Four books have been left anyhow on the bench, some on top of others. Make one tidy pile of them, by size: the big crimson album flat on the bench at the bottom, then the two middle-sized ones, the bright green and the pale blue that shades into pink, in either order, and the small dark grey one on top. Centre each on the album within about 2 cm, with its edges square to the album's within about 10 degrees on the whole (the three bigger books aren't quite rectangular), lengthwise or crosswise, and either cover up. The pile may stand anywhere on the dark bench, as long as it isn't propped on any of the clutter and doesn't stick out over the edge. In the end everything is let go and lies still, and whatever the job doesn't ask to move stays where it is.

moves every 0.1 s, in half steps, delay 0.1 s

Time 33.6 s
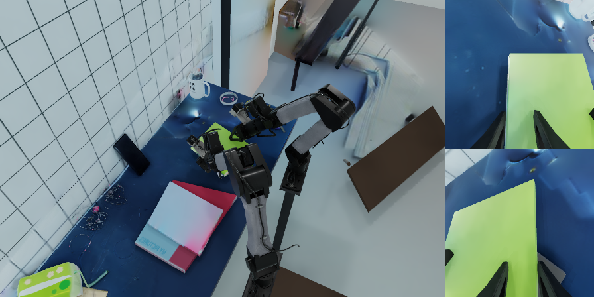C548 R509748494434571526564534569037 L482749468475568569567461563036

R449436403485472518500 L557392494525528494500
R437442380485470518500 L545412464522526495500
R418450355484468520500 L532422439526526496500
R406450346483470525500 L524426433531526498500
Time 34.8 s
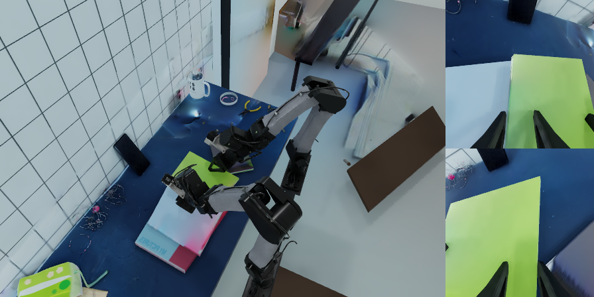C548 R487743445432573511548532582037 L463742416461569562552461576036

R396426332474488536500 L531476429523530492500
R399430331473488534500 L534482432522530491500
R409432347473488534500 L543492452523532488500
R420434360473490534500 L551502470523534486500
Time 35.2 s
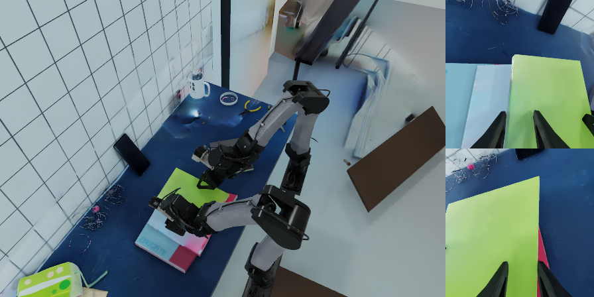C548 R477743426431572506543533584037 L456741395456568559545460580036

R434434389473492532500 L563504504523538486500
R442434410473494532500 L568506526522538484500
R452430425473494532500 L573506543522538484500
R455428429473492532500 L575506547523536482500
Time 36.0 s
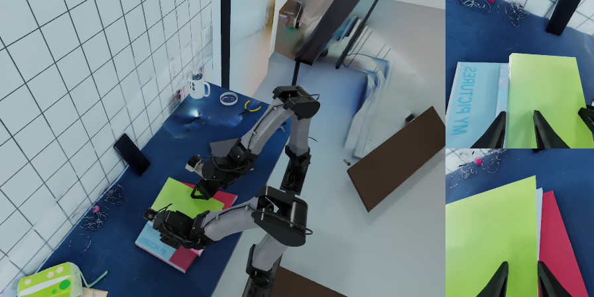C548 R473745419431572507542533584037 L454741387456567560547460578036

R456426426471490533500 L572504546521532480500
R456426426473490532500 L572504546521532480500
R463442426472490530500 L567506549525532485500
R470460428473488526500 L561506551526534489500
R473470427473488526500 L561512549526532489500
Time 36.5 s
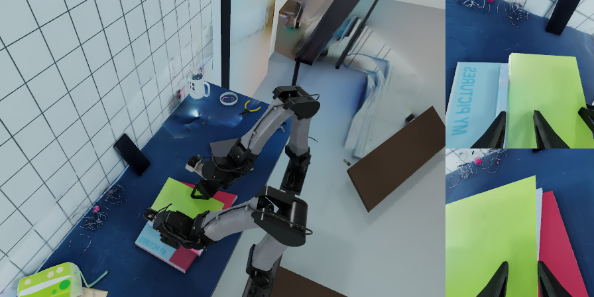C548 R473745419431572507543533584037 L454741387456566560548460578036

R475474426473486526500 L562514547524532490500
R475472424473486526500 L561512545524530490500
R474468422473484526500 L561512543524530490500
R473466420472484528500 L561512543524528490500
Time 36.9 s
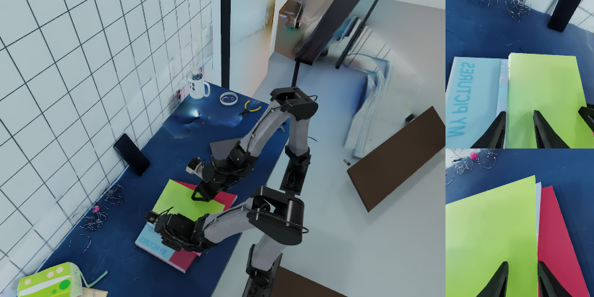C548 R473748419432573507543532585037 L454745387456566561548460578036

R475466420472484528500 L561512543524528490500
R475466420472484528500 L561512543524528490500
R475466418473482526500 L561512543523528488500
R475468418473482526500 L561512543523528488500
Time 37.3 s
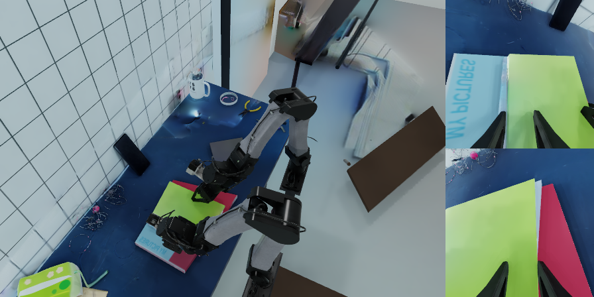C548 R473749419431572507542532585037 L455748386455565561548460578036

R475470420472482524500 L561510545521530489500
R477470419472482524500 L561506545521530487500
R480470420472482522500 L562502547521530487500
R480470420472482522500 L564502546521530487500
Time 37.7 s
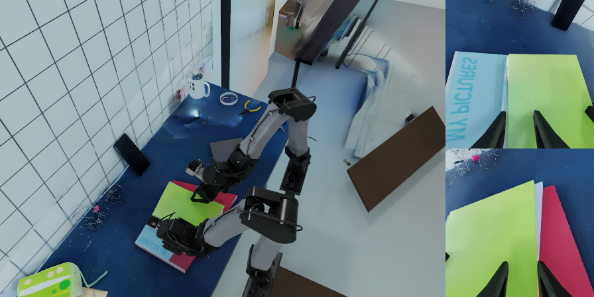C548 R472749419430571507542533585037 L454749386454565561548460578036

R480470420472482522500 L564500546521530487500
R480470420472482522500 L564500546523530486500
R480470420473480520500 L564502546521530487500
R480470420473480520500 L565502548521530487500
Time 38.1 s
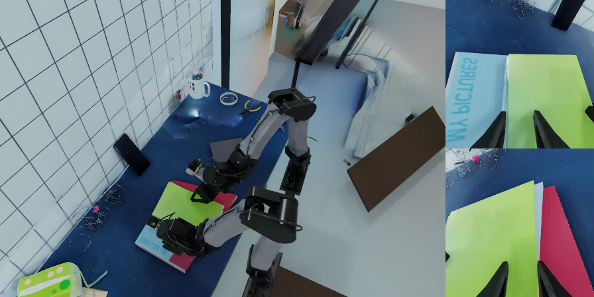C548 R472749419429570507542533584037 L454749386454565561548460578036

R482470420473480520500 L565502548521530487500
R490484446482488515509 L554510530515522487510
R501498470492494509509 L543518515508512487510
R513506494503498501524 L528510503501506491523
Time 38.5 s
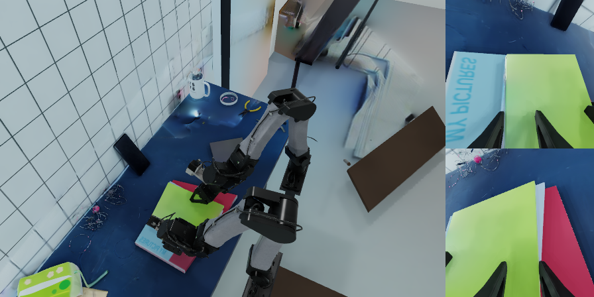C548 R471749418428569506541535584045 L455749386455564562548459577045

R523514520511504494519 L513504489496498495518
R516490516509504497511 L508486491495498497511
R508462512507504502500 L502468493496498501500
R506440511505504503500 L503446497
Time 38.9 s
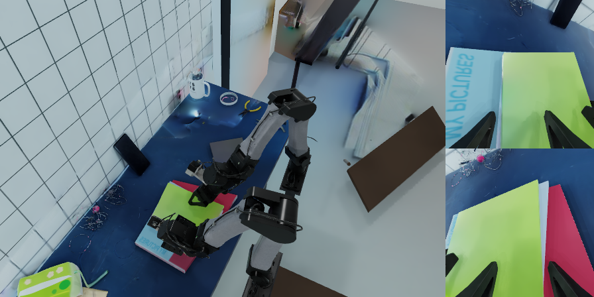C548 R472749417429570506541534585064 L455748386456565562548459578064

R503418509504504505500 L503434497
R509418520505500503507 L521438506496496495507
R522434535509496495507 L535448516494492487507
R549472570513486487507 L563470542488484483507
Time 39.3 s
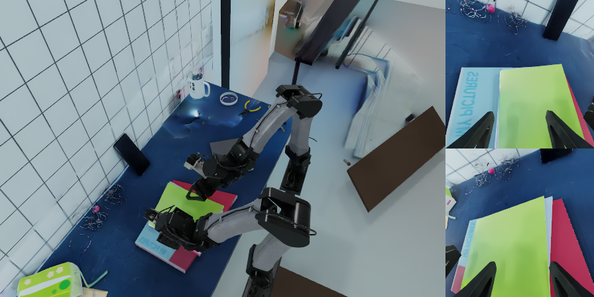C548 R471737417426567504538537585071 L454737388453563562549461578071

R566502598515478482500 L579488560483474480500
R580520621518470484500 L588508574477462480500
R587534623519462481500 L583520571470448480500
R585532615516454484500 L573518568468438485500
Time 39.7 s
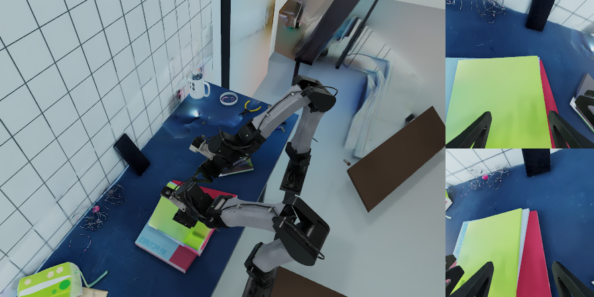C548 R479734437429570503534532588074 L470735407457571555546464581074

R580524606514448485500 L561508564468430494500
R580522595513444487500 L556504561468428500500
R579522585511440488500 L558500559469428502500
R577526584509438489500 L560502560470432504500
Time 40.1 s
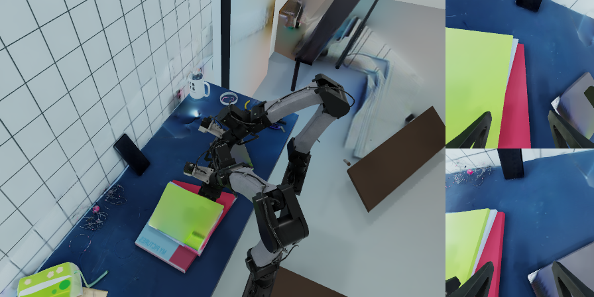C548 R487733461430572497523525594074 L485735428452580536527474593074

R570526584507438489500 L564506559472436503500
R564526584506438494500 L571518561473440501500
R556522585508440497500 L575526561472444497500
R549524572508444499500 L568530551473450496500
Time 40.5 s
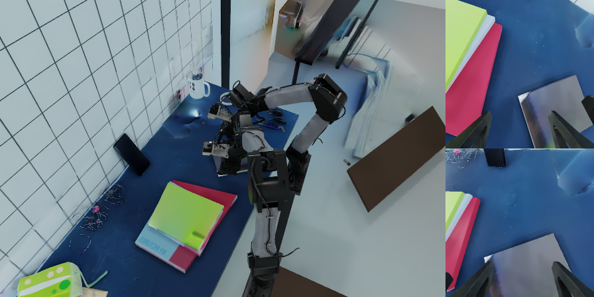C548 R496736484435576489507520598074 L499737451449583520504478598074

R544524557508448499500 L558532535475458496500
R531520523506458500500 L535526497477468499500
R523516499502468499500 L516520473477476501500
R514510478496476501500 L504512454475486502500
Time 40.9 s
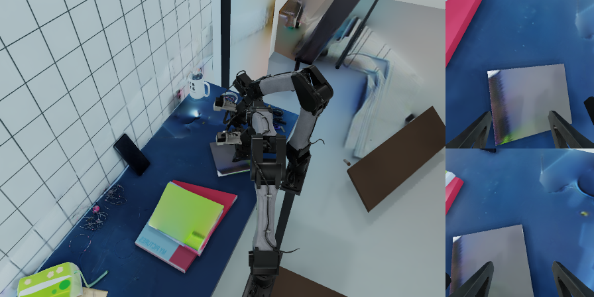C548 R501740497438577486492512599074 L508741464450586512487479597074

R508506474494484500500 L497508454478492503500
R506504473491490499500 L497508454478496503500
R506504475489494497500 L498510456478498503500
R506504475489496497500 L497510459478498505500
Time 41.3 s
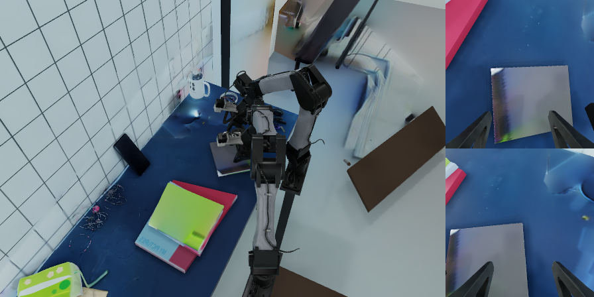C548 R501740496438577484487510599074 L508741463450586510484480597074

R506504475489496497500 L497508459478498505500
R506504479489496497500 L498508463480500504500
R505502484491498499500 L499504471484500503500
R503502491 L497500480489500504500
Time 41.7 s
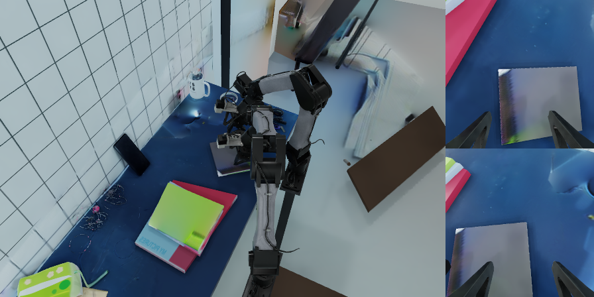C548 R502740494439576480485514598074 L508742460450587504483486598074

R501500496 L497500486493500504500
L496498495
L496498499
L496498501
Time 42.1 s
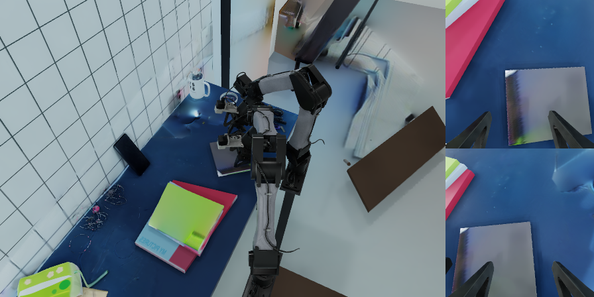C548 R502740493439576479485515598074 L508742458449586501484489598074

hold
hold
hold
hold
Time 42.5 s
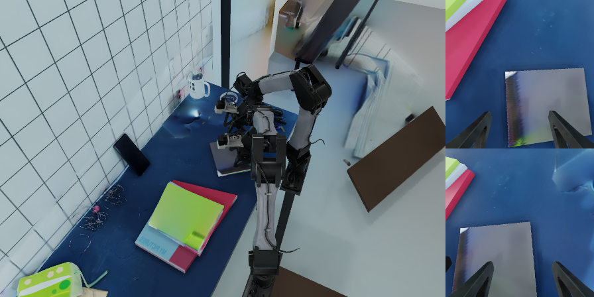C548 R502740493439576479485515598074 L508742458449586501484489598074

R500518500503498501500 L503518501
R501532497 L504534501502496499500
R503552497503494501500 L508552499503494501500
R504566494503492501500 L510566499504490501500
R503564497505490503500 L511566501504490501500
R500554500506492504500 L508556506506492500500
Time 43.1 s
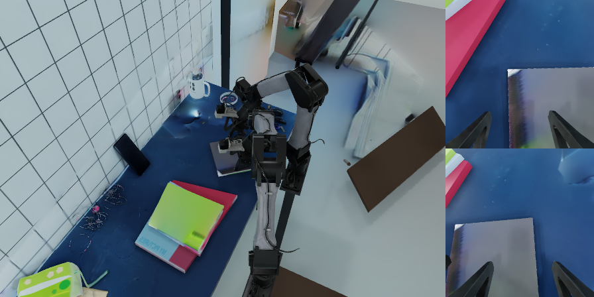C548 R503748492441577475482517597074 L509749456448585499480490598074

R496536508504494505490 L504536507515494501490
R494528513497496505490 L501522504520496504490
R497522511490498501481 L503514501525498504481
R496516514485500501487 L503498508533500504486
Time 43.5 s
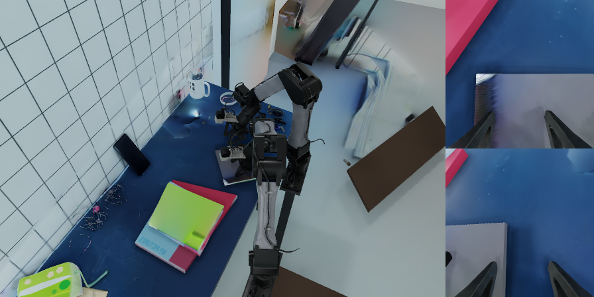C548 R503754492442576472480521596059 L509755454445584499479488597058

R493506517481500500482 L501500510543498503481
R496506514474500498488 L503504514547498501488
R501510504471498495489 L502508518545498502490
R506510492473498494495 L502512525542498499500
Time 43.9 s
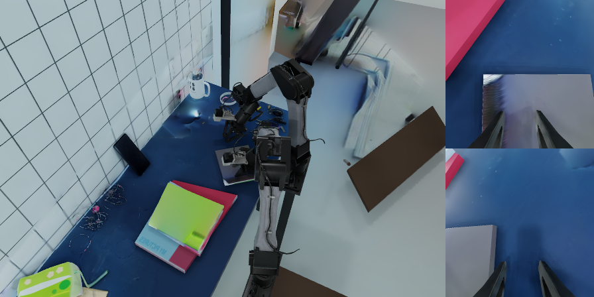C548 R501756497441574467481527594040 L510755452442581509482476595039

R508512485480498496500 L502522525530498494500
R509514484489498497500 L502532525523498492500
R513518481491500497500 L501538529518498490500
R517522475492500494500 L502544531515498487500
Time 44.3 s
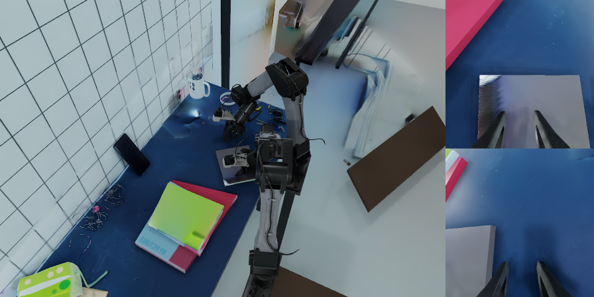C548 R501757496443572461481534592037 L510754453439577517483466592036

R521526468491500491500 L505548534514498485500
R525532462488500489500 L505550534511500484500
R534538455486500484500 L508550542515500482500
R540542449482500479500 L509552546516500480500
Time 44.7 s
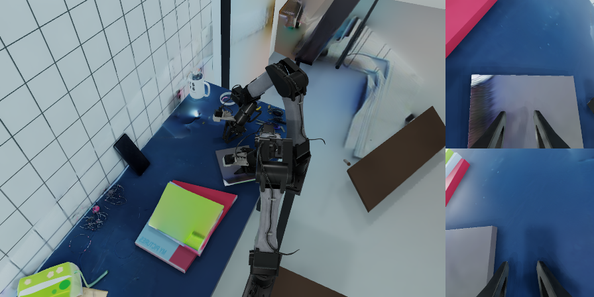C548 R501757496441571460480535591037 L509754455438576519483463592036

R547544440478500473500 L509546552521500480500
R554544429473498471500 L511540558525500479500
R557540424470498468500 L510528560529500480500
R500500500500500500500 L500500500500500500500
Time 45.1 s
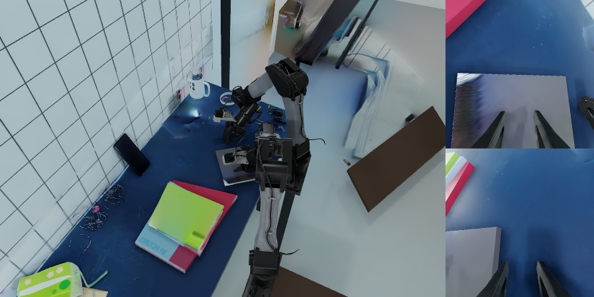C548 R501757494440568458480538590037 L509754458437574522483459590036

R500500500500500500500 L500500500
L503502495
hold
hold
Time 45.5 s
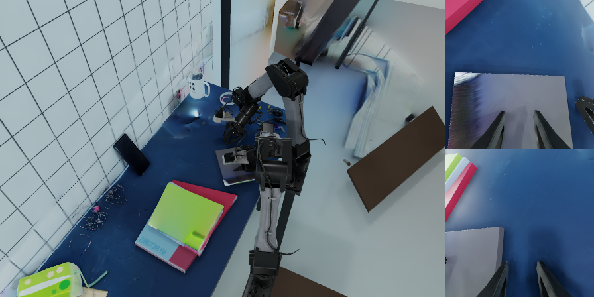C548 R501757493440568457480539590037 L509754458437574522483459589036

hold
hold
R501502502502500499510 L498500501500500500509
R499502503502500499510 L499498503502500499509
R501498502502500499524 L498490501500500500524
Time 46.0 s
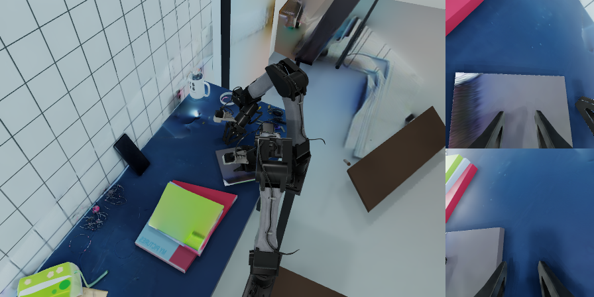C548 R501757493440567457479539590043 L509754458437574522483459589042

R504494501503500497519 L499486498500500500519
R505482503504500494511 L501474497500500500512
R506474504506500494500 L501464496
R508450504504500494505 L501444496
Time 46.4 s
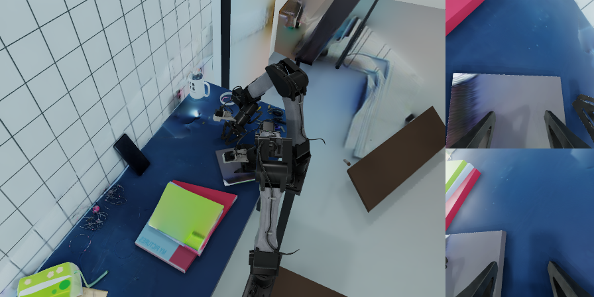C548 R500755493439566456479540589064 L509752459436574522483459589064

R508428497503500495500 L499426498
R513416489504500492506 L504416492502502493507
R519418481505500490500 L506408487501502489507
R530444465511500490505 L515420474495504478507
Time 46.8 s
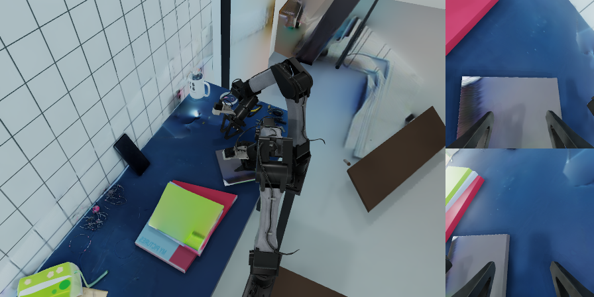C548 R500745495438568459478535591071 L509746458437575519483462591071

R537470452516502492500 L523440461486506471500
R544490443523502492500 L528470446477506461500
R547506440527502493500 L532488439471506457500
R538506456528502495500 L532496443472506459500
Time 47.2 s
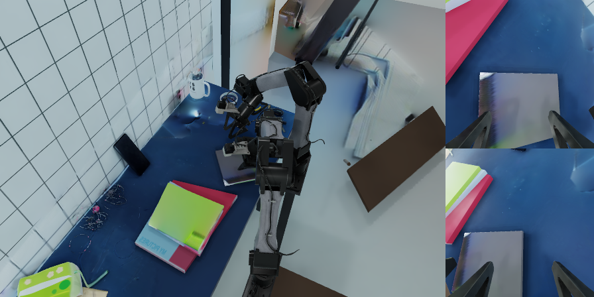C548 R505740486440572465478527594074 L512742453447584512479474594074

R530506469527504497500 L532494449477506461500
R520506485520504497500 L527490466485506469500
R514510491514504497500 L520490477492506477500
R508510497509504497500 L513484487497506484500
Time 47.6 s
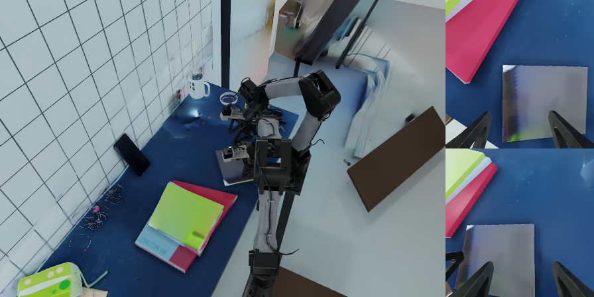C548 R508739482440575472477518596074 L515744447459591502477488596074

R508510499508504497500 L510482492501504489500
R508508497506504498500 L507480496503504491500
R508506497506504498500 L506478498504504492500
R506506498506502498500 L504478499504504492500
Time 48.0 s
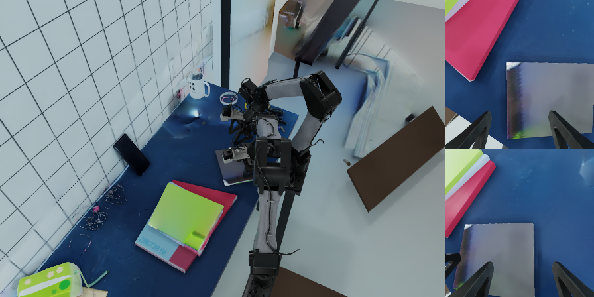C548 R508740482440576473478517596074 L516745446461592501477489597074

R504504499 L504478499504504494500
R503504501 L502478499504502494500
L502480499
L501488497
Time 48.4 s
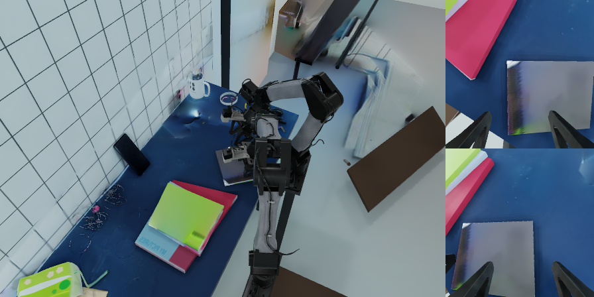C548 R509741482441577475479515597074 L516742446463593503478489597074

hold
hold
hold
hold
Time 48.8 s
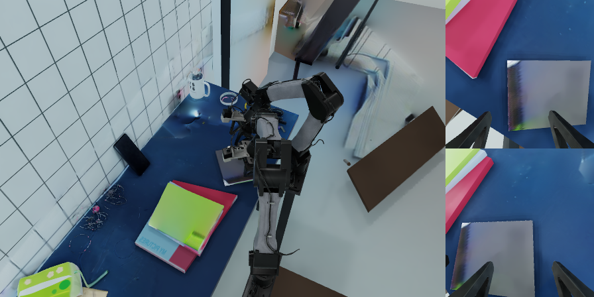C548 R509741482441577475479515597074 L517742446464593503478488597074

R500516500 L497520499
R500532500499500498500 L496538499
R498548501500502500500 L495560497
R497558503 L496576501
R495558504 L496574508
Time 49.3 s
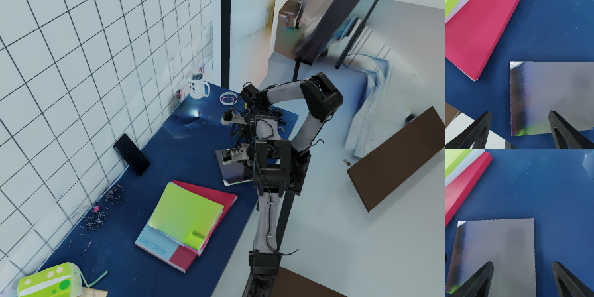C548 R510746481441577476480515597074 L516746444464593501478490597074

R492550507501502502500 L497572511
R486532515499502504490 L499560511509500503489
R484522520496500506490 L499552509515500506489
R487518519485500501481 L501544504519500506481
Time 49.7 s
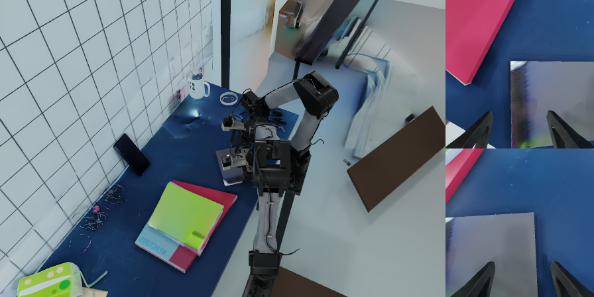C548 R509753481441577476480515597065 L516753443464593503478488597064

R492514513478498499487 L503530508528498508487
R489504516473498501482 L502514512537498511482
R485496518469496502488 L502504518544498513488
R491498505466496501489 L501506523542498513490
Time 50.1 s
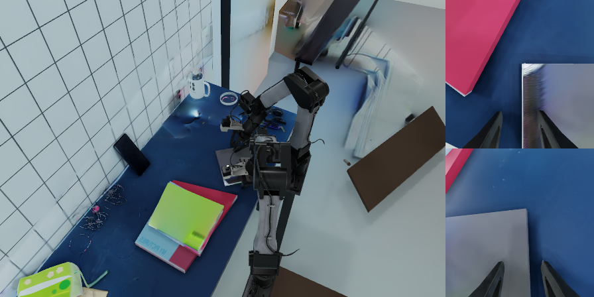C548 R508756485443576470482525595041 L516757440463592512479479595040

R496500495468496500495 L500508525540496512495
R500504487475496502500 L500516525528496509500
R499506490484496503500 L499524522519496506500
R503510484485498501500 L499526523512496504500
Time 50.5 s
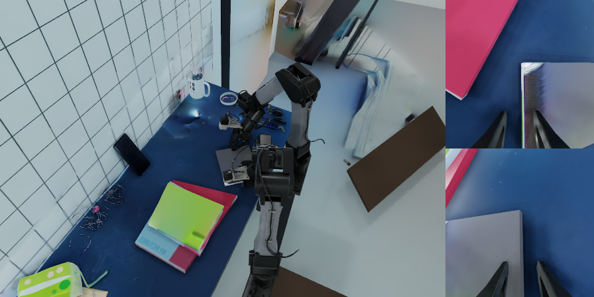C548 R508757485443574463482532593037 L516758441460589522480468593036

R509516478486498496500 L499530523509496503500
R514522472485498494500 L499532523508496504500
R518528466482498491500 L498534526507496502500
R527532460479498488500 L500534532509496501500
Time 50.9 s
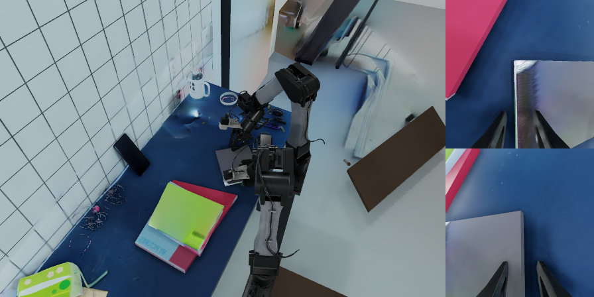C548 R507757485442572462482533592037 L516758443460588526480464591036

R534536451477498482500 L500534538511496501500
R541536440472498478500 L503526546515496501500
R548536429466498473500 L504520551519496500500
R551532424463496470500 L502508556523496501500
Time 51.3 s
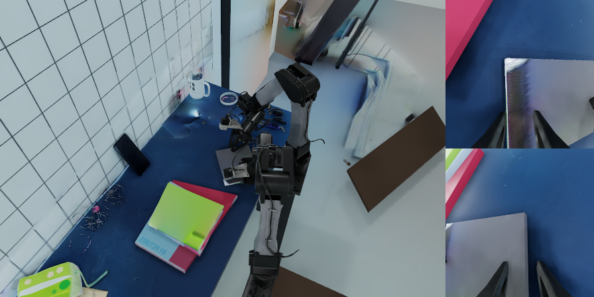C548 R507757483441570461481535592037 L516758446459587528480462590036

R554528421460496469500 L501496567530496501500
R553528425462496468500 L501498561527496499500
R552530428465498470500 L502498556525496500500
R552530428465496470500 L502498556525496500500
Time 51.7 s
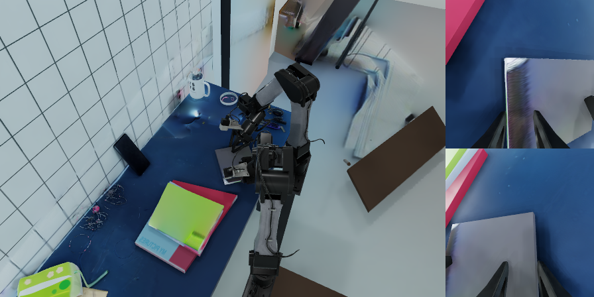C548 R507757482441569459480536591037 L516758447459586530480460589036

R552530428465498470500 L502498556525496500500
R552528430465498470500 L502498556525496500500
R552528430465498470500 L502498556525496500500
R552528430465498470500 L502498556525496500500
R552530428465496470500 L502498556525496500500
R544518430464496474500 L497476568533494504500
R536506431462496481500 L493456580540494506500
R527482441466496486500 L492434577540492508500
R515458449468496494500 L489412575540492508500
R516440446468496492500 L489394573540492508500
R516424446468496492500 L488380571540492508500
R518420441465496491500 L487370563539494508500
R523420435463496489500 L485368556537494509500
